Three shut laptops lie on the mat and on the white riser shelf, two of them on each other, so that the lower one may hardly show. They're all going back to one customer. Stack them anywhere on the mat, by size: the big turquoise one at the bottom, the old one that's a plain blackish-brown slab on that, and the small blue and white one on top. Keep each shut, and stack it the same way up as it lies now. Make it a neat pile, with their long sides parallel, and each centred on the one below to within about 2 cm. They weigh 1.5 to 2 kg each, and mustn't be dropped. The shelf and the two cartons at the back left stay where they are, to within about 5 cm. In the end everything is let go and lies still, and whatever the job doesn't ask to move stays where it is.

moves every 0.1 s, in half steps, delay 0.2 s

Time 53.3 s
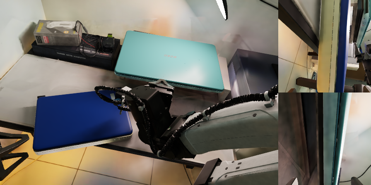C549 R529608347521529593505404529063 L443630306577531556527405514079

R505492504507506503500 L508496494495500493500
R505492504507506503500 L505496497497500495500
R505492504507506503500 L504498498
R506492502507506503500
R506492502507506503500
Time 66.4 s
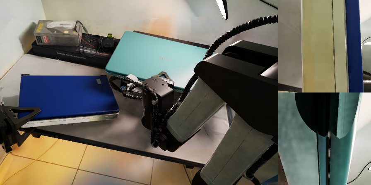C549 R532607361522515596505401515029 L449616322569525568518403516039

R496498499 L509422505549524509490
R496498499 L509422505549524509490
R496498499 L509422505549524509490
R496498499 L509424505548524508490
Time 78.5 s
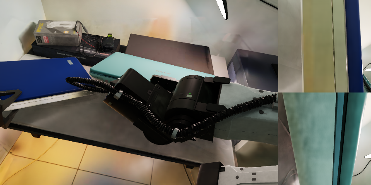C549 R526588332516544588512410543025 L433612333547527584522404519039

R534406512543518486490 L499458507528504520490
R535402513544520484490 L501458508528506520490
R535404511544518484490 L501458508528504520490
R536404506544518484490 L501458508528504520490
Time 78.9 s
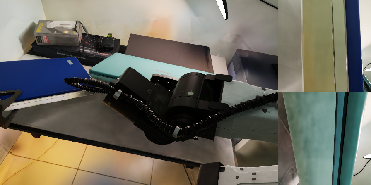C549 R526586332516545588509411544025 L433612333547527584522404519039

R536408501544514484490 L501456508528504520490
R537410499544512484490 L499456507528504520490
R538414498545510483490 L499456507528504520490
R539412496545510483490 L501458508528504520490
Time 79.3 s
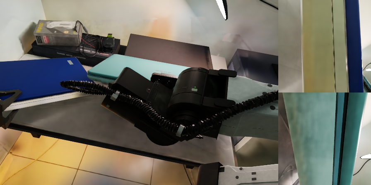C549 R525584328514546588505411546025 L433612333547527584522404519039

R541412494545508483490 L501456508528504520490
R539410496545506483490 L501456508528504520490
R535416498545504480490 L500456510528504520490
R534420499545502477490 L498456509528504520490
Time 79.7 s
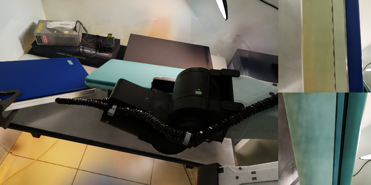C549 R525582324511548587504412548025 L433612333547527584522404519039

R533426501544500471490 L500456510528504520490
R532428502544496471490 L498456509528504520490
R530430504544494469490 L498456509528504520490
R531430507545492467490 L498456509528504520490
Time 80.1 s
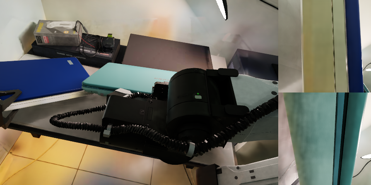C549 R524582320509550586504414550025 L433612333547527584522404519039

R528436513546494468490 L498456509528504520490
R529440518546494468490 L500456510528504520490
R529436524549494468490 L500456510528504520490
R530438527549492465490 L498458509528504520490
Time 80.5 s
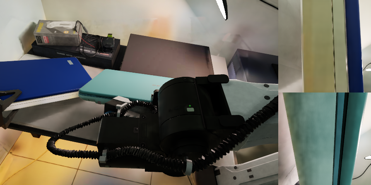C549 R523584315507553585507415552025 L433612334547527584522404518039

R530440527550490464490 L498458509526504519490
R530444527550490461490 L499460507526504519490
R531444528548490459490 L499460507526504519490
R533446529550490458490 L499460507526504519490
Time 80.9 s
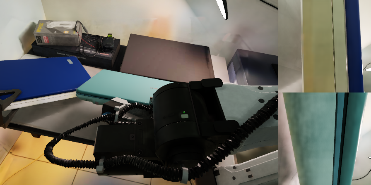C549 R522585314506553585511416552025 L433612334547527584523404518039

R534448531550488458490 L499460507525504517490
R536444532549488455490 L499460507525504517490
R539444534549488455490 L499460507525504517490
R541444536551490454490 L499460507525504517490
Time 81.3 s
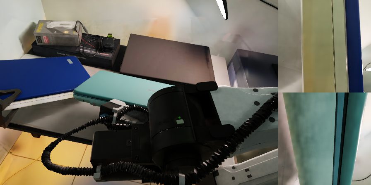C549 R521585313504554584513416553025 L433612334547527584523404517039

R541442536551490454490 L501460508525504517490
R539442537551490454490 L499460507525504517490
R539442537552488452490 L499462507525504517490
R541442536550488451490 L499462507525504517490
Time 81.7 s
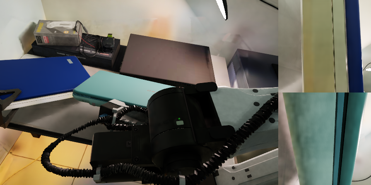C549 R521585313504554584514416553025 L433612334547526584523404517039

R539442537550488451490 L501464506523504516490
R541442536550488451490 L501464506523504516490
R541442536550488451490 L501464506523504516490
R539442537550488451490 L501466506523504516490
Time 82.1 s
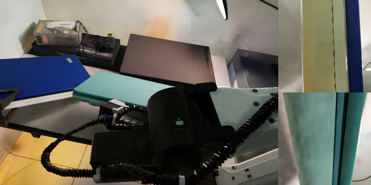C549 R521585313505554584514416553025 L433611334547526584524404516039

R545448537550488448490 L503468505521506515490
R551456536550488445490 L506470502520506514490
R559468535551486441490 L507472501518506512490
R565476535548486438490 L507474501518506512490
R567478534548484438490 L508476499517506511490
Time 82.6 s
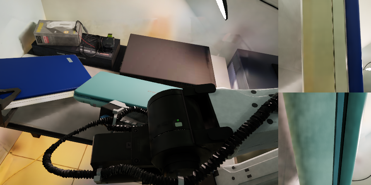C549 R523587313506554584512416553025 L433611334547526584524404516039

R565476535548484438490 L507478498515506510490
R556474535548484444490 L507478498515506510490
R551472536549484450490 L506478499515504510490
R545472537549484452490 L506478499514504511490
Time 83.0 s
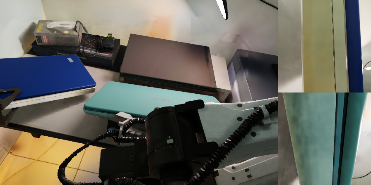C549 R527595313511553584504415553025 L434611334548525584524404515039

R542474537549484452490 L504480501514504511490
R540474540549484452490 L503480500514502511490
R539472544552484452490 L503480500514502511490
R536466550553486453490 L502478501514502511490
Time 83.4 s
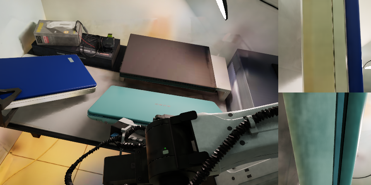C549 R527600313511553584506415553025 L434611334548525584524404515039

R535462555556488453490 L502478501514502511490
R538456562558490451490 L502478501514502511490
R539454563560492451490 L502480501514502511490
R539448566562494452490 L502478501514502511490
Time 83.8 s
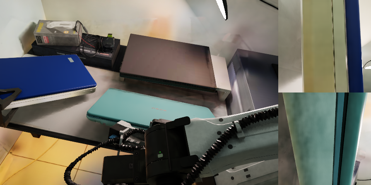C549 R526606315510555583512416553025 L434611334548525584524404515039

R541446567563496458490 L502478501514502511490
R542448565560500461490 L500478503514502511490
R543450564559504466490 L500478503514502511490
R543452558556508469490 L500478503514502511490
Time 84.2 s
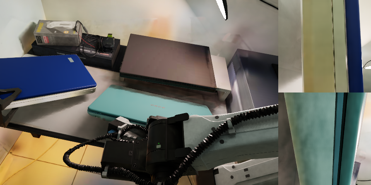C549 R525608320511551585512414550025 L434611334548525584524404515039

R545454552555510470490 L500478503514502511490
R546456542552510470490 L500478503514502511490
R546458535551512472490 L500478503514502509490
R547464528544512471490 L500478503514502509490
